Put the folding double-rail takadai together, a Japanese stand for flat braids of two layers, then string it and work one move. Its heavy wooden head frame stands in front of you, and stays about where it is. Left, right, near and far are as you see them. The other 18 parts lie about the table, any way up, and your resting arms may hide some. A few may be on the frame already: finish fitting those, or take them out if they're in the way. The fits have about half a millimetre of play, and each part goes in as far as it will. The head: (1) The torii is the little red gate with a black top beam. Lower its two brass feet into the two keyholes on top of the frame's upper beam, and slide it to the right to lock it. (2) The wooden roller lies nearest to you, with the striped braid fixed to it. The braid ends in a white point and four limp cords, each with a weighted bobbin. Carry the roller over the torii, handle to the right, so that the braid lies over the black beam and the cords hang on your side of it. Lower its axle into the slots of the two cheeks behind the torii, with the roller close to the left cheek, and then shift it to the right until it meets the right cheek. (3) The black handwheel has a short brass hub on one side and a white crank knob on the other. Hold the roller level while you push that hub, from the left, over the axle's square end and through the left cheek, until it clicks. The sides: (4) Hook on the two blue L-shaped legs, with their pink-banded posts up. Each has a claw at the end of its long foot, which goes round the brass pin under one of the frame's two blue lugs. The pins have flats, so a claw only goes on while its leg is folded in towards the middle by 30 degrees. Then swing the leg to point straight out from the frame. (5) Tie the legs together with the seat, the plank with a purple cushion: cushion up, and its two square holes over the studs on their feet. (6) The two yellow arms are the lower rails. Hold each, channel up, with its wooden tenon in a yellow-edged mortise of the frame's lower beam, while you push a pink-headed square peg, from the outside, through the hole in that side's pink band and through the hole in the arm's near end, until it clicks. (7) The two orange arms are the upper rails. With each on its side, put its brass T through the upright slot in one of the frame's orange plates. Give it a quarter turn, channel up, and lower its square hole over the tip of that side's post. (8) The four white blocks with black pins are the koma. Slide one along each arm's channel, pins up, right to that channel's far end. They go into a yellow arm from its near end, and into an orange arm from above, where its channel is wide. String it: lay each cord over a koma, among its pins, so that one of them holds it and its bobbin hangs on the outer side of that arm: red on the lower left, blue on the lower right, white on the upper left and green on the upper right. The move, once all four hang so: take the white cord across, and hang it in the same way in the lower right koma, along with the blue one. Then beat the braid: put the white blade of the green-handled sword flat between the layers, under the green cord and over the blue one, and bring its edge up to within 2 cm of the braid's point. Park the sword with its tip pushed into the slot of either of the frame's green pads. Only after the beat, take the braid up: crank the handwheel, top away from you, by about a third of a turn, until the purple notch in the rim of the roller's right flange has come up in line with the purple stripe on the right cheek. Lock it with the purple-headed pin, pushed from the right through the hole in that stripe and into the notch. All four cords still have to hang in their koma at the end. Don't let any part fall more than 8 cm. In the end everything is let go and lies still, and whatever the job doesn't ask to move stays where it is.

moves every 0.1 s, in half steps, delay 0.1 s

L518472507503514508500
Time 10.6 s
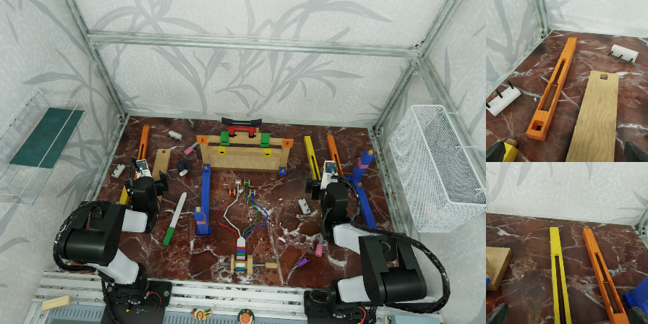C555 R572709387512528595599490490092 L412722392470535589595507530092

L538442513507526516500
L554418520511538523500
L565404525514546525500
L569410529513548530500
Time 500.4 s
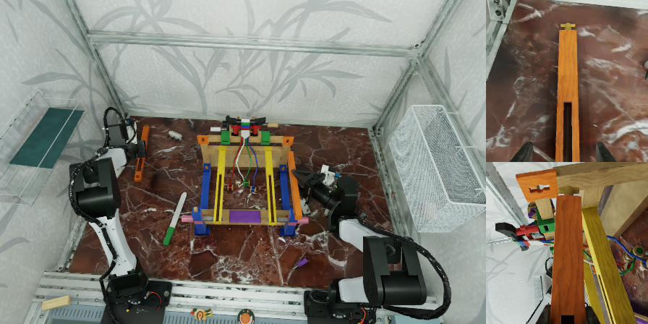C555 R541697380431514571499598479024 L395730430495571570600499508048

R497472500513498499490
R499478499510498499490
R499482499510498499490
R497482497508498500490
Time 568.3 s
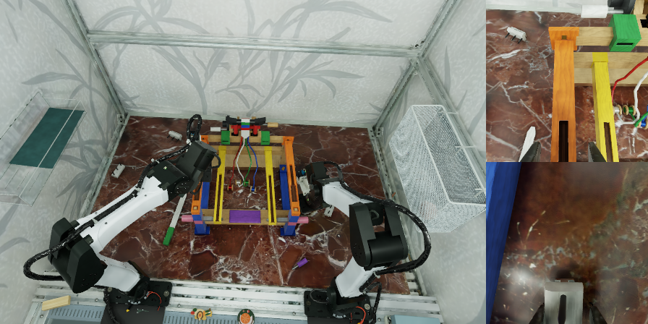C555 R558741370494597525597500526025 L465689381501569572600498500036

R500500500500500500476
R500500500500500500476
R500500500500500500476
R501468499
R503436497
R530402490
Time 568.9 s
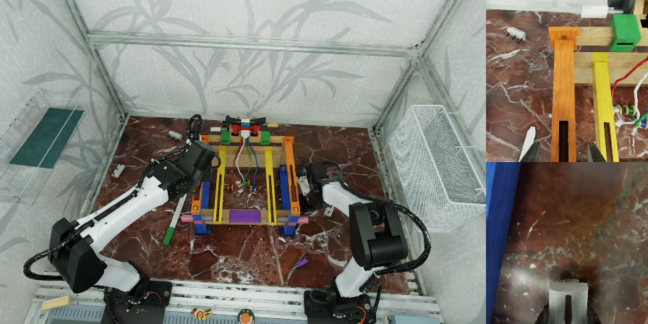C555 R558740369494597523597500526025 L465689381501569572600498500036

R555374490
R576362477
R582366460497496500490
R549368442492488500490
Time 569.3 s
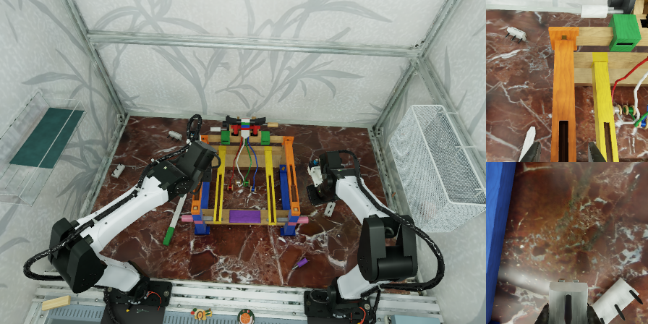C555 R569721370496596528598498521025 L465689381501569572600498500036

R518362431490484501490
R478364419492486503490
R454366410490488504490
R432382396489494503490
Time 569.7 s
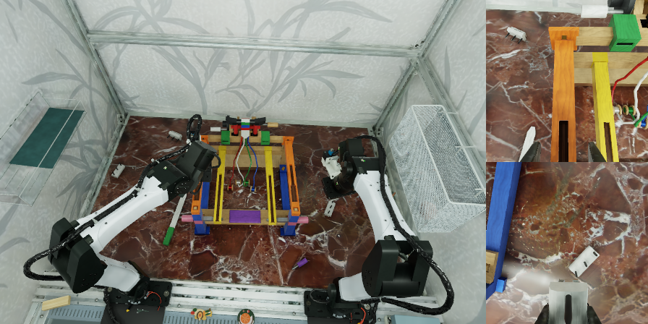C555 R570700363496596528597497526025 L465689381501569572600498500036

R425394389489502503490
R437422387487514501490
R453442391489522500490
R467454400490526499490
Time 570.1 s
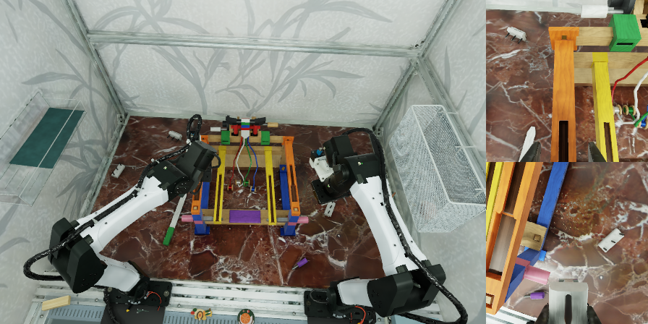C555 R556687349493597525596499528025 L465689381501569572600498500036

R483466427493524499490
R481478431499526499490
R476490431501530499490
R463498418503530500490
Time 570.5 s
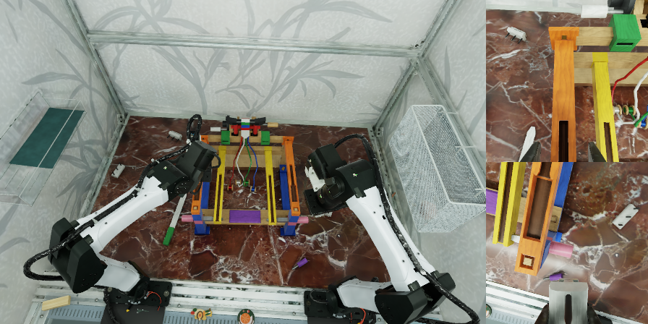C555 R549684339496597523598499522025 L465689381501569572600498500036

R481500436500528500490
R484518453501530499490
R479534462501530499490
R463548458504526499490
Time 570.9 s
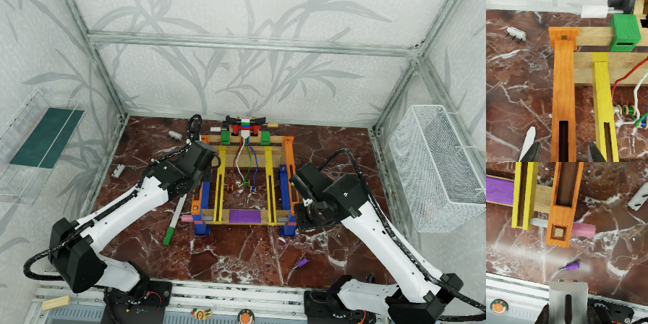C555 R543688329499598521599498513025 L465689381501569572600498500036

R470530476508524503490
R469530492511524506490
R463538500511522506490
R465540499510516504490
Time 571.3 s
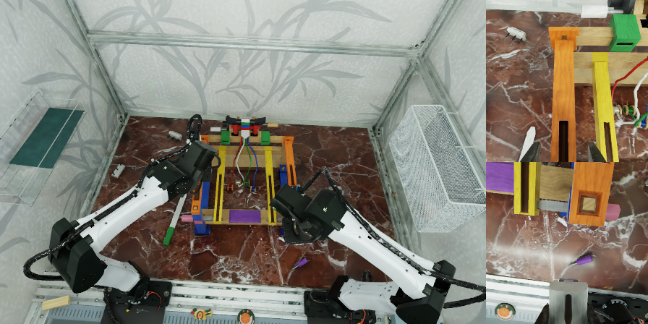C555 R537696324501598522600498506025 L465689381501569572600498500036

R460546503509514506490
R458546511509514506490
R455550512507510504490
R456546513507508504490
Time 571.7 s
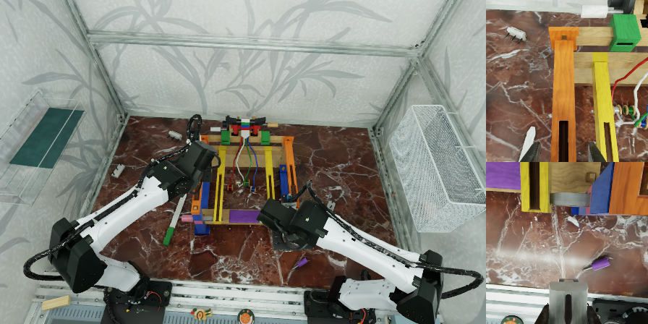C555 R531705323502598522600498502025 L465689381501569572600498500036

R465534513508508503490
R475522523510506504490
R480514528508504503490
R489510531507504501490
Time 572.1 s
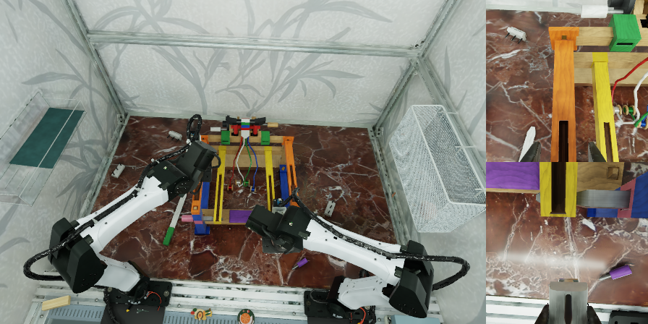C555 R525710324500597523600500501025 L465689381501569572600498500036

R494506525506502500490
R502502527
R506498525
R507496527
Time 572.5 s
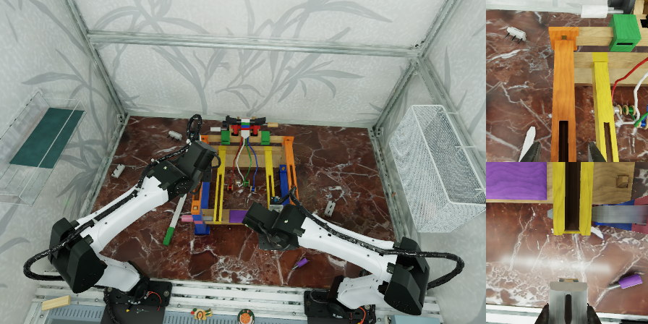C555 R524712328499597524600501498025 L465689381501569572600498500036

R507496521
R506494520
R503492520
R504490518
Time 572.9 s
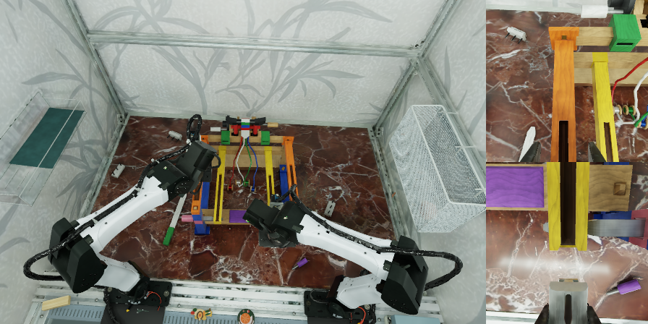C555 R524713330500597524600500498025 L465689381501569572600498500036

R503490517
R500488514
R500488511
R500486511
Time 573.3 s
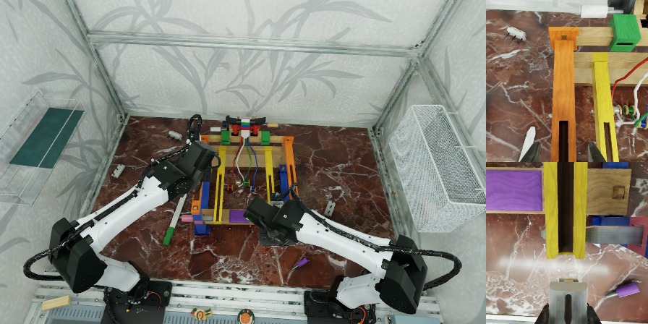C555 R524713330501597524600499499025 L465689381501569572600498500036

R500486511
R501486510
R501486510
R501486510
R501486510
R501486510
R500486508
R501490507
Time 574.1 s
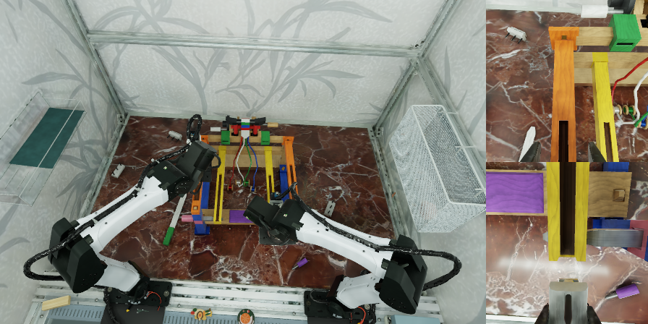C555 R524712331500597525600500499025 L465689381501569572600498500036

R503494503
R507498501
R506498500
R506498500
R506498500
R506498500
R506498500
R506498500
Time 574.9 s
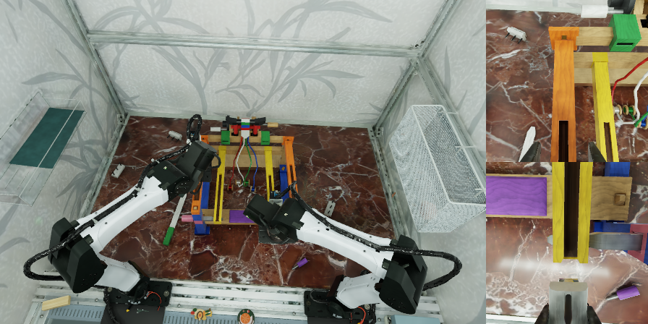C555 R524712332500597526600500500025 L465689381501569572600498500036

R506498500
R504498499
hold
hold
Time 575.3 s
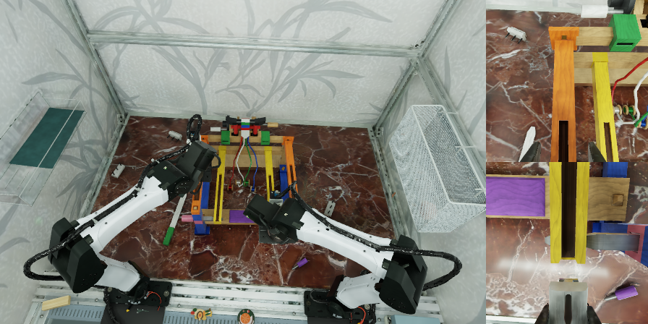C555 R524712332501597526600499500025 L465689381501569572600498500036

hold
R501498504
R500498508
R499498516503500500490
R497498517
R496500513
R494502509
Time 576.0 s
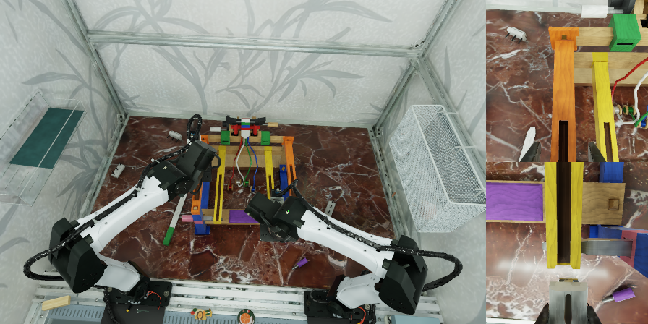C555 R525711333501596527600499499025 L465689381501569572600498500036

R494504506
R493504504
R493504504
R493504504
R493504504
R493504504
R493502504
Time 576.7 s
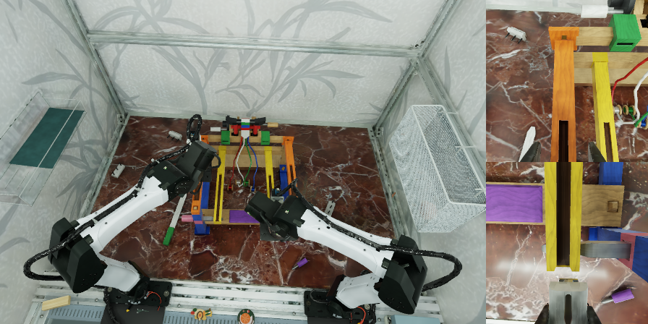C555 R525711334501596526600499499025 L465689381501569572600498500036

R493500504
R496498504
R497500503
hold
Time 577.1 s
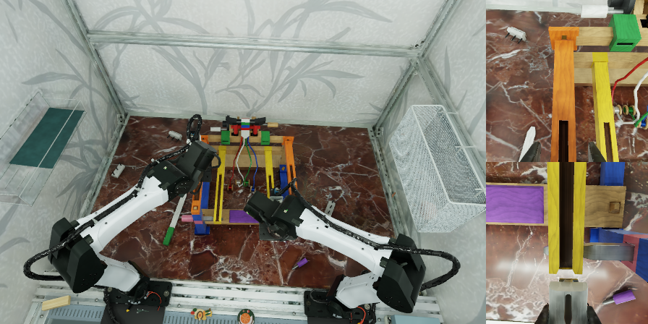C555 R524711334501596527600499500025 L465689381501569572600498500036

hold
hold
hold
hold
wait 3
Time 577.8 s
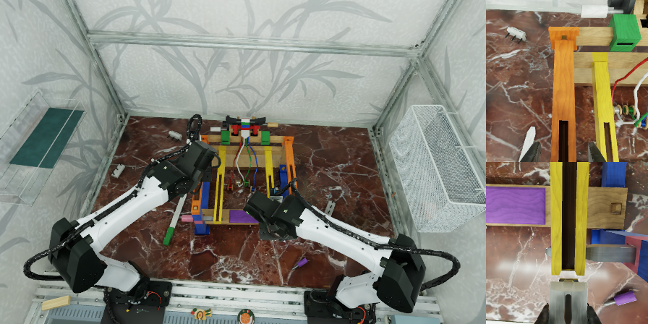C555 R524711334501596527600500500025 L465689381501569572600498500036

R500500500
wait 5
R500502503499500501509
R500502506497498503500
R499502510
R494502511
R493500513
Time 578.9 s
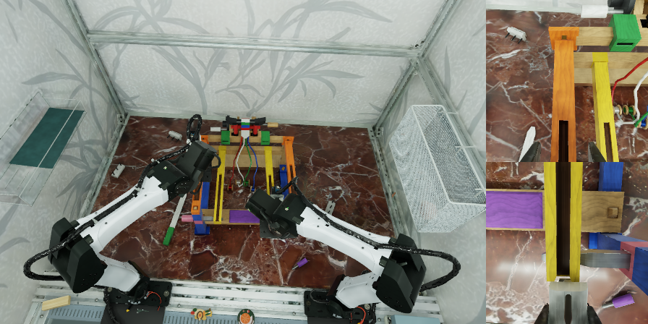C555 R525712335501596526600499500026 L465689381501569572600498500036

R493498518499498501500
R493498518
R493498524
R496498530506502503500
